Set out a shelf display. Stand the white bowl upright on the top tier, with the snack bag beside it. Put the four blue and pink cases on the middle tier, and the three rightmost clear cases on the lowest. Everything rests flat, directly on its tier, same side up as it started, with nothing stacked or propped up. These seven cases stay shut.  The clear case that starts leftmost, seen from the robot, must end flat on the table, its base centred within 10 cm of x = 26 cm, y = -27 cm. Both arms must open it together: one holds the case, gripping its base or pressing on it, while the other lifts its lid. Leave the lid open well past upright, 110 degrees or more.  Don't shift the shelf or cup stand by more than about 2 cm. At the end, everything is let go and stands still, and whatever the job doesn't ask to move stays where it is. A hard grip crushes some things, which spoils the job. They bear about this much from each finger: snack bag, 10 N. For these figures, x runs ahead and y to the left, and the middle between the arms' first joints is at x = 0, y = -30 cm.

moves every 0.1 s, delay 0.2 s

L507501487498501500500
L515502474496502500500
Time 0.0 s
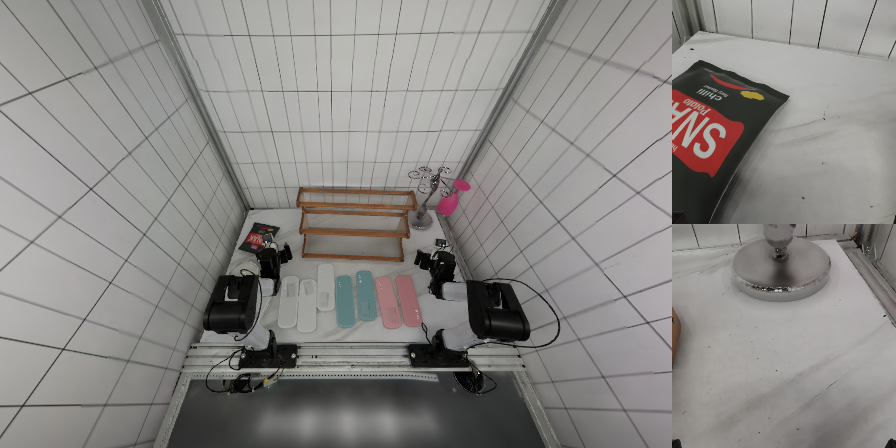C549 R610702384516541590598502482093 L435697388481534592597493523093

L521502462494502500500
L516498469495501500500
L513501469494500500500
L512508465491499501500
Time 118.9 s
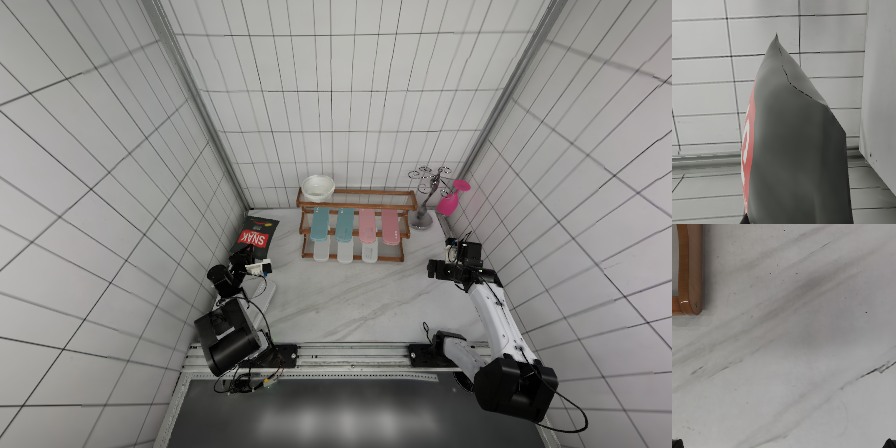C549 R607685354505583556599501490091 L423670368515503599495600498027

L547483476493493493500
L544484479492491494500
L539479482492488495500
L535471483494486497500
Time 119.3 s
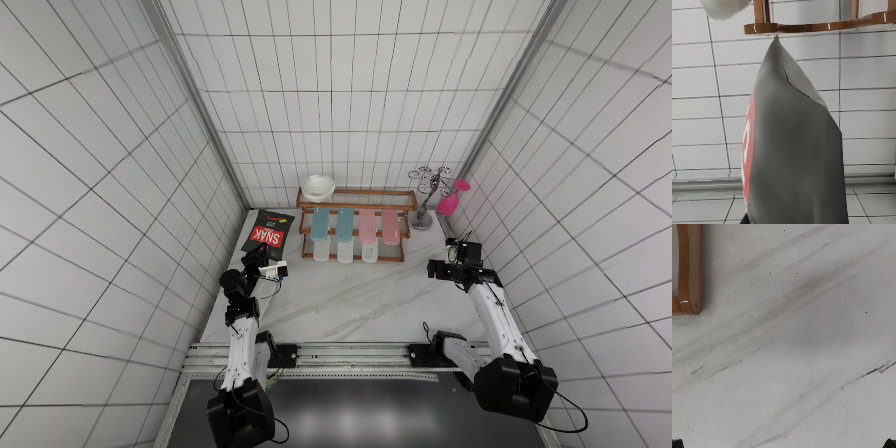C549 R607685354505583556599501490091 L446657359520500598497600501027

L524476487496483498500
L514479490498481499500
L506479493500480500500
L495481497501481499500
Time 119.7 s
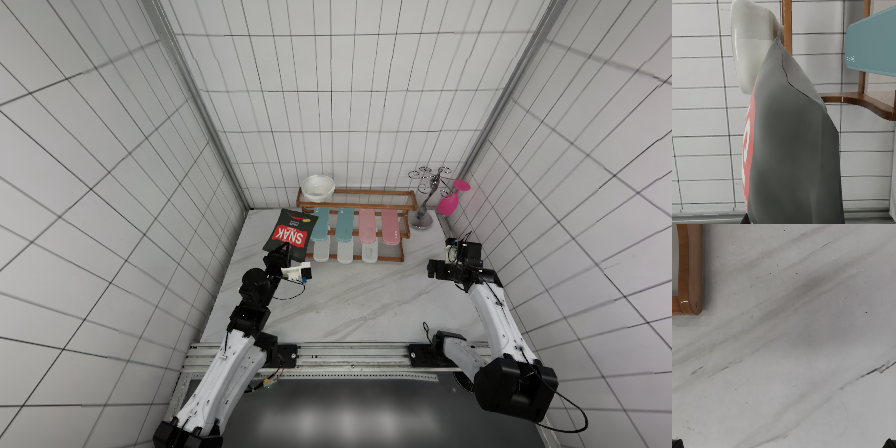C549 R607685354505583556599501490091 L466649354523504597499600496027

L500475497503484498500
L506471497505486497500
L519466496506489496500
L511470497506490495500
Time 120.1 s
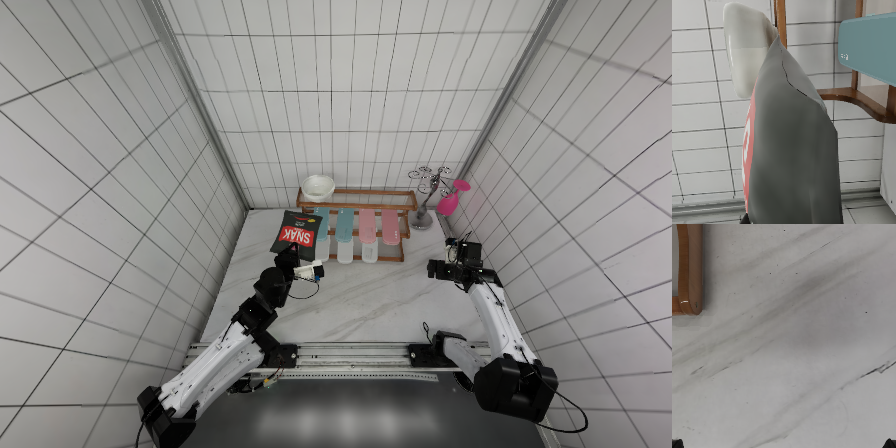C549 R607685354505583556599501490091 L472647353513509599495600492027

L508468499507489494500
L512467499507489493500
L522461498508491491500
L515464498508493490500
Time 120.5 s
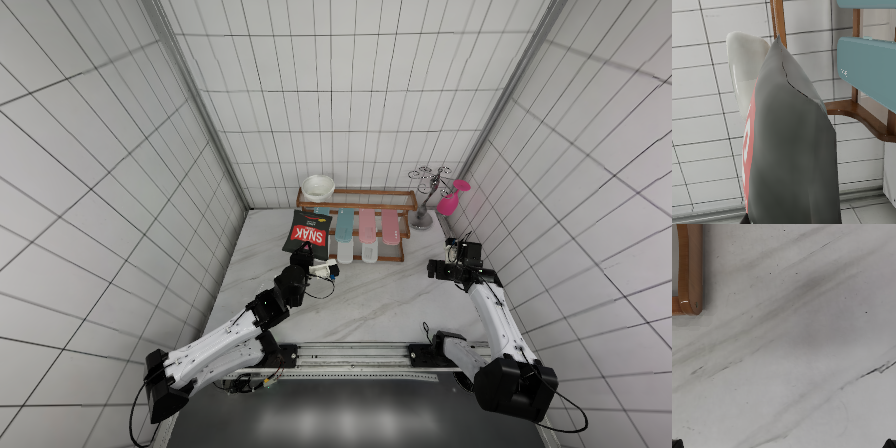C549 R607685354505583556599501490091 L482645353509510599491599491027

L513469501507492491500
L516471501506492491500
L526467502506493491500
L520471500506495491500
